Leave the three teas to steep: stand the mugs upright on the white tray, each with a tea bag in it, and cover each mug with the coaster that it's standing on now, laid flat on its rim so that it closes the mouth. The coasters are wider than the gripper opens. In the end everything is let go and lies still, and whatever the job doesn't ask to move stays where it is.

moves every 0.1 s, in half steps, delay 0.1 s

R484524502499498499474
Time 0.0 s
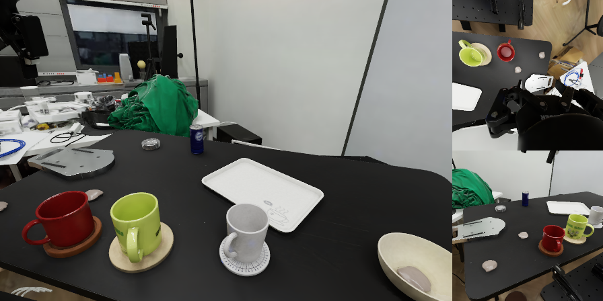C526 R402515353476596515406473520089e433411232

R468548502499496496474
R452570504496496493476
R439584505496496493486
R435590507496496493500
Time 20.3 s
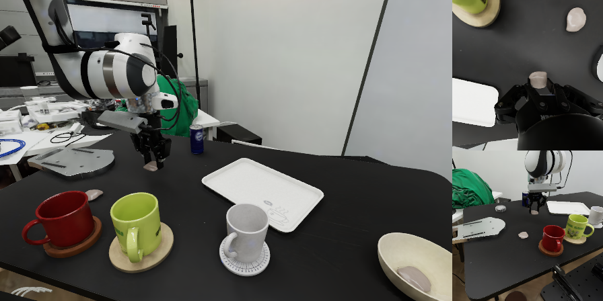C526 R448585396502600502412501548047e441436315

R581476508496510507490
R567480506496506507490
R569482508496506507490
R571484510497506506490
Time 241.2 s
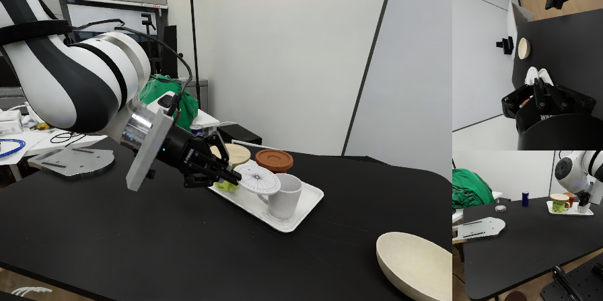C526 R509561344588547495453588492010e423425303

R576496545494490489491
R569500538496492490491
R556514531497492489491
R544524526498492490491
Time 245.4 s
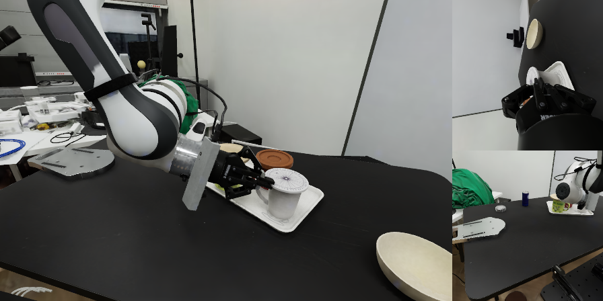C526 R528571356594533502468594486010e421447322

hold
hold
R499500499500498500518
R499500499500498500518
R499500499500498500517
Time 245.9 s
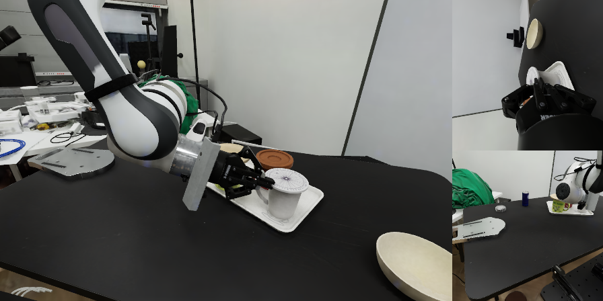C526 R528571356594533503468594486014e421447322

R500498497501500499508
R499496499
R499496499
R499496499
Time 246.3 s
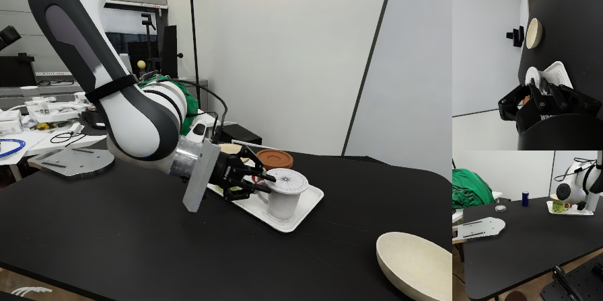C526 R528572356594533503468594486027e421447322

R499496499
R499496499
R499496499
R499496499
R499496499
R499496499
R499496499
R500496500
hold
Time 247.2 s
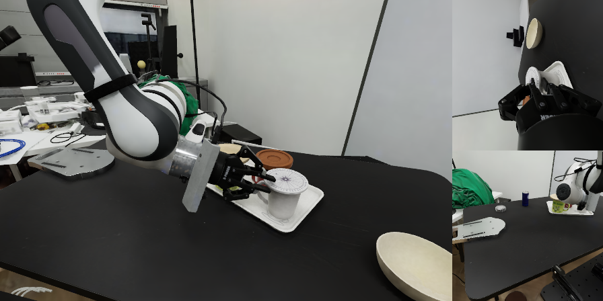C526 R528571355594533503468594486027e420447322

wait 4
R474500495
R452500490
R426478485
R409454482
R422410483
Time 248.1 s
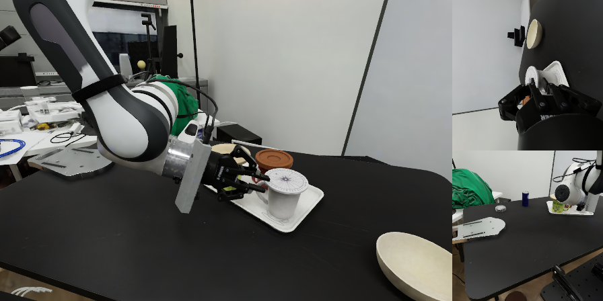C526 R522570355595531504470594486027e417444319

R442374483499504504500
R463348481497504509500
R475338476496506510500
R480384475496506513500
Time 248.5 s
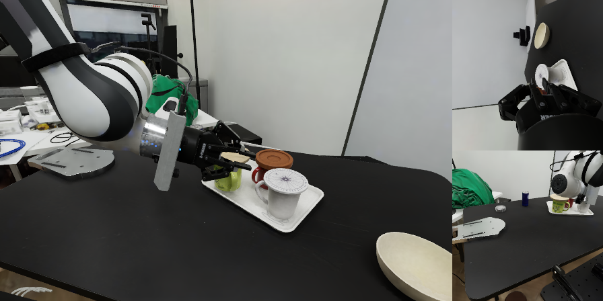C526 R516554356596527506474596487027e415433309

R481432476496504513500
R485472480497502511500
R490488487496502507500
R496492496
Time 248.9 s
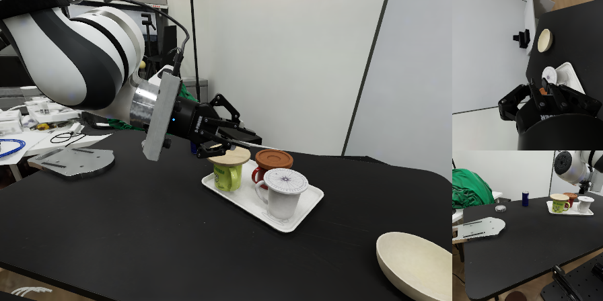C526 R514543353595532503469594488027e423421296

R499492501
R497492503
R499492501
R499494501
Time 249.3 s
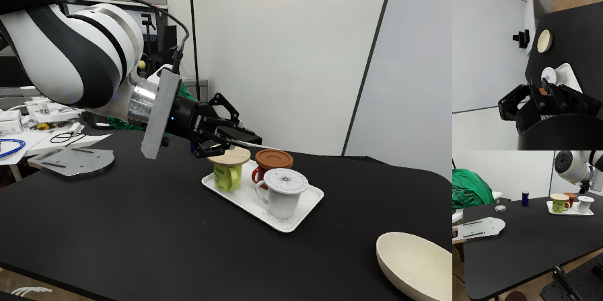C526 R513543353595532503468594486027e424420295

hold
hold
hold
hold
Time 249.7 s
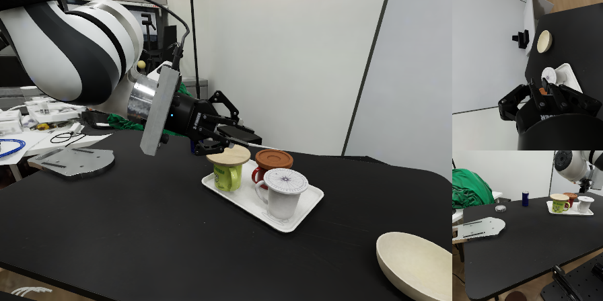C526 R513542353594533503468594486027e424419294

hold
R501502501501500499540
R501502501500500497540
R501502501500500497540
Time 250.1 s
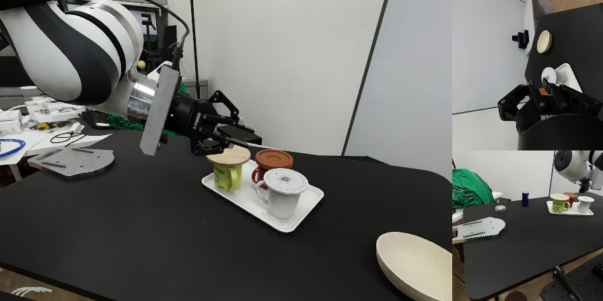C526 R513542353594533503467594486039e424419294

R501502501501500499540
R501502501500500500540
R501502501500500500531
R501502501500500500522
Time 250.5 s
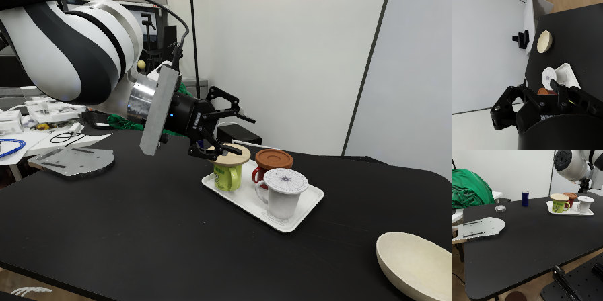C526 R513542353594533503468594486076e424419294

R501502501500500500513
R501502501
hold
hold
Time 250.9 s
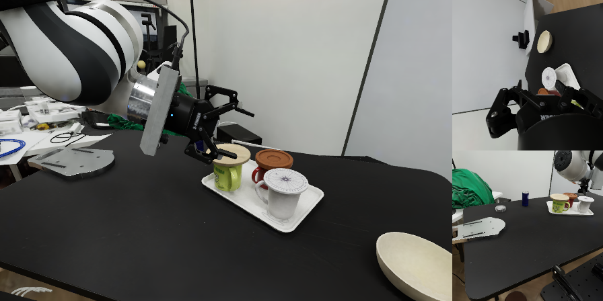C526 R513542353594533502468594486089e424419294

hold
hold
hold
hold
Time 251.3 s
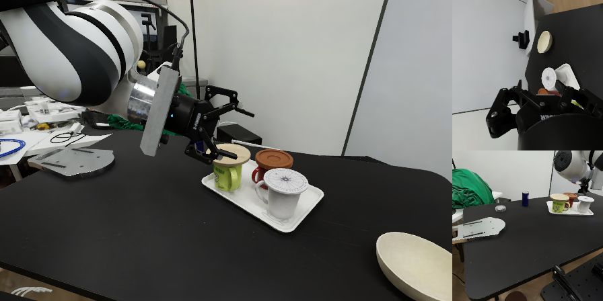C526 R513542352594533502468594486089e424419294

hold
hold
hold
hold
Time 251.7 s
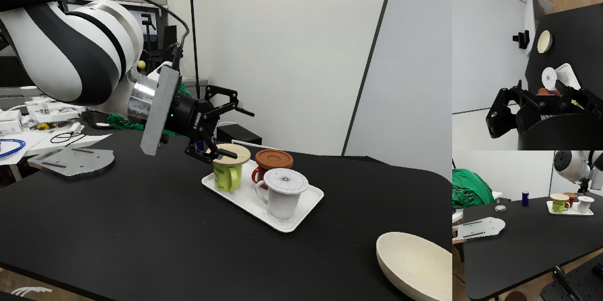C526 R513542353594533502468594486089e424419294

hold
hold
hold
hold
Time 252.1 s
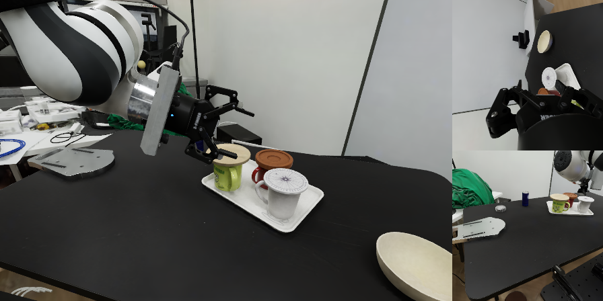C526 R513542353594533502468594486089e424419294

done
